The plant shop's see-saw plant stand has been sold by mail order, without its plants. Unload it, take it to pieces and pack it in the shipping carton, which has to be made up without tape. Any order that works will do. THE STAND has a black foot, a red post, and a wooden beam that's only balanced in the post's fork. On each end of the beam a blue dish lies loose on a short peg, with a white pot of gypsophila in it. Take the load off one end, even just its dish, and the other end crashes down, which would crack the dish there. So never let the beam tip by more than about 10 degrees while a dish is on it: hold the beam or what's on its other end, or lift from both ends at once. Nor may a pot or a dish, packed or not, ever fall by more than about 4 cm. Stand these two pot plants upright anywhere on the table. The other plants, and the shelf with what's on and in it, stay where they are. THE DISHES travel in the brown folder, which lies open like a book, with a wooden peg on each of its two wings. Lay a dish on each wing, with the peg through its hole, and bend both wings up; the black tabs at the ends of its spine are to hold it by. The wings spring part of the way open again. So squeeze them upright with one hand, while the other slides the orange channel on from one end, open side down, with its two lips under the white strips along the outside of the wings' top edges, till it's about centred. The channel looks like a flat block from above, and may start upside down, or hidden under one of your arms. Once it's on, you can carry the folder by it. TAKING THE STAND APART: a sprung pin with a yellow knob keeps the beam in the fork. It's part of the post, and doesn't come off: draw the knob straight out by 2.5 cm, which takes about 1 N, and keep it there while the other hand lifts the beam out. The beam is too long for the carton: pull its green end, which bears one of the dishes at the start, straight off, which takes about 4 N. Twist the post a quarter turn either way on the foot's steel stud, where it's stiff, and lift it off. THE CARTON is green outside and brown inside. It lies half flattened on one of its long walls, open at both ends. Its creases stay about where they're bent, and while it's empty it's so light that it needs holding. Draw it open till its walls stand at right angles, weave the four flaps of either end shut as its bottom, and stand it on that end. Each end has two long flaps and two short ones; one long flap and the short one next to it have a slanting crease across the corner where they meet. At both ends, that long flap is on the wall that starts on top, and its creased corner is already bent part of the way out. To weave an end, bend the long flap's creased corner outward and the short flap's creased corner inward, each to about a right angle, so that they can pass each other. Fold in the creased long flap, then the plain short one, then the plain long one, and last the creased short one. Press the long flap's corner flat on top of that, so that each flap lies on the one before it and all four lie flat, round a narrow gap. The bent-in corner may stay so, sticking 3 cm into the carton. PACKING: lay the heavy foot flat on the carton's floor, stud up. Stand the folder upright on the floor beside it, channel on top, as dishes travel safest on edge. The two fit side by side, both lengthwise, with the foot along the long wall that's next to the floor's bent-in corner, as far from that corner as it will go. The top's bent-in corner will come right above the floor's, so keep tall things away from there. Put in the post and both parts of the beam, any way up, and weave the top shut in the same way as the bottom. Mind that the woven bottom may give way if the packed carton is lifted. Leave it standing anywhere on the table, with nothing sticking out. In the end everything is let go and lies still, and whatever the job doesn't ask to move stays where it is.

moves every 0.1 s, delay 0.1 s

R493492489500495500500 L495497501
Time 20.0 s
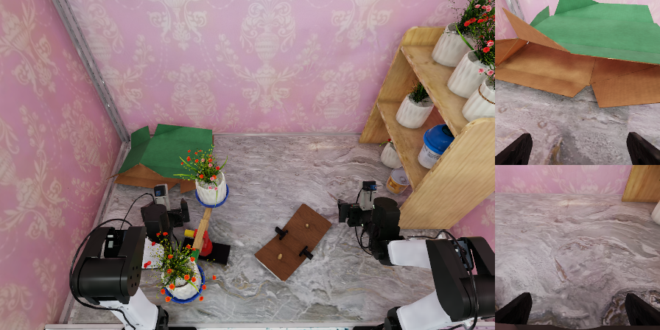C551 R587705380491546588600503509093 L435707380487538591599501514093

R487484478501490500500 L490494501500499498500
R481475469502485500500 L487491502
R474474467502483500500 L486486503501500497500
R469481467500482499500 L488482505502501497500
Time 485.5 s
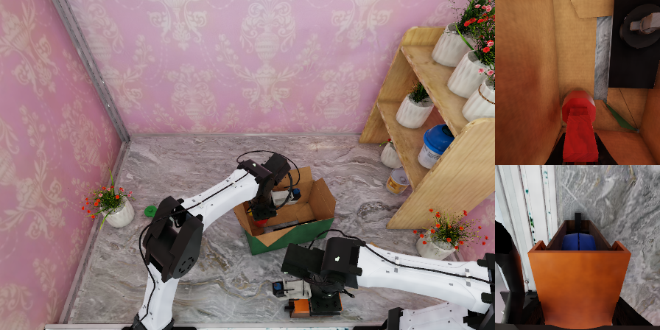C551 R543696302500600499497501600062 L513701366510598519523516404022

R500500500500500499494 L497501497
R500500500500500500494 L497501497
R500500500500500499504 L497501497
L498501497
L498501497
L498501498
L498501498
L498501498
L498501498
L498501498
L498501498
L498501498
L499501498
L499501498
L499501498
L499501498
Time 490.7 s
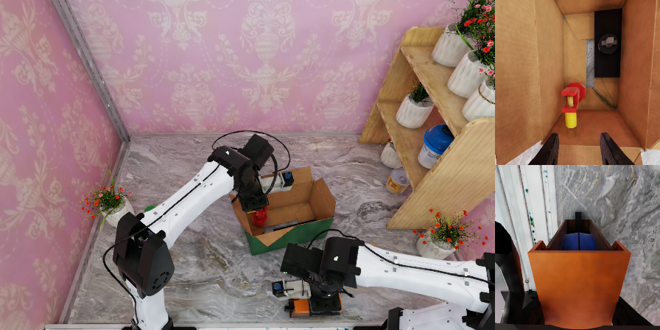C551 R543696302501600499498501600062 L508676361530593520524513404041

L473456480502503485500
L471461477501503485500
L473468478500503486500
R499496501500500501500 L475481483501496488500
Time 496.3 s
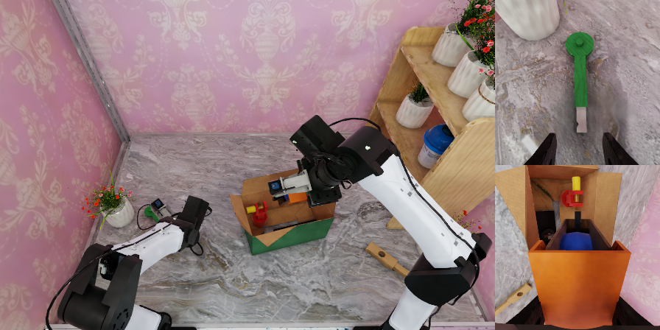C551 R537647354489591540478459588062 L439712356452576544570503572046

R496493505504500503500 L496488508506497503500
R498494503503500502500 L496488508506498503500
R499494503503500502500 L496488508505498503500
R499494503503500502500 L496488508505498503500
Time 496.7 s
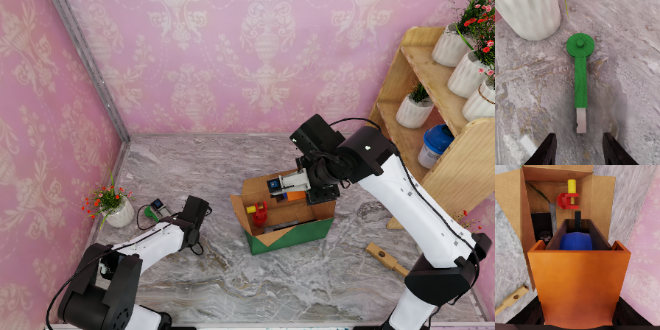C551 R537647355489591541479458588062 L439712356451576544569503572046

R498494503503500502500 L496488507505498503500
R499494502503500502500 L496488507505498503500
R499494502503500502500 L496488507505498503500
R499494502502500502500 L496488507505498503500
R499494502502500502500 L496488507505498503500
R499494502502500502500 L497489507505498503500
R499494502502500502500 L498490506504499502500
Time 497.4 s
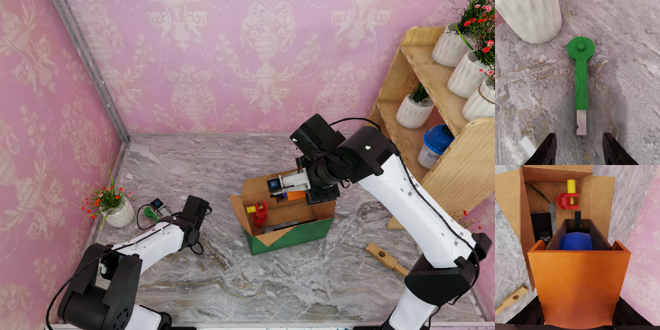C551 R537647355488590541479457588062 L438711357449574545569503573046

R499495502502500502500 L499493504503499501500
R499495502 L499495503
R499497501 L500496503
R498496501 L500496503
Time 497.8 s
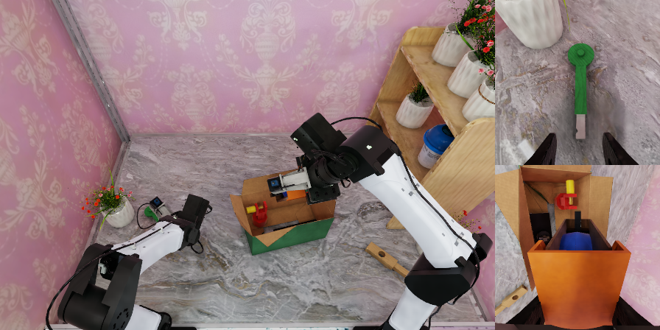C551 R537646355488590541479457588062 L438710358448572546568502573046

R498497501 L501496502
R498497501 L500497502
R499497501 L500497502
R499497501 L500497502
R498497501 L500497502
R499497501 L500497502
R499497501 L500497502
R499497501 L501497502
R499497501 L501497502
R499497501 L500497502
R499497501 L500498501
R499497501 L500498501
R499498500 L501498501
R500498500 L500498501
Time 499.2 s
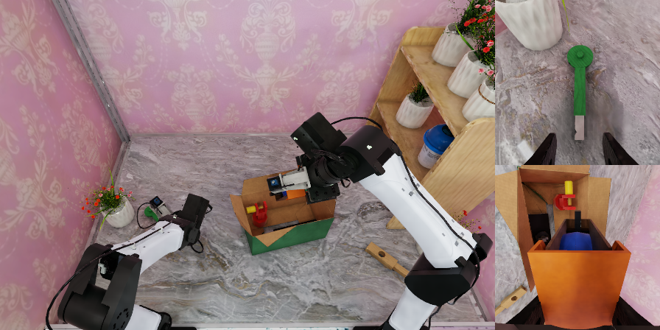C551 R536646356487590542479456587062 L438710358448572546568502573046

R500498500 L500498501
R499507503499500500500 L493504507
R499516506497500498500 L487509513501501500500
R499525509495500497500 L482515517
R499532510493499496500 L481522517498504500500
R498537510492499495500 L488524513497505499500
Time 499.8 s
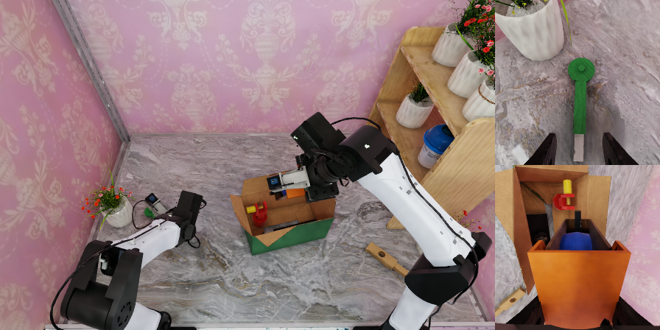C551 R537648357487590541479457588062 L433710362446570547566500575046

R496539511491499495500 L493523510497506499500
R495540511491499495500 L496521509498506498500
R496540510490499496500 L496522508498505498500
R498540509490499496500 L498518504498504498500
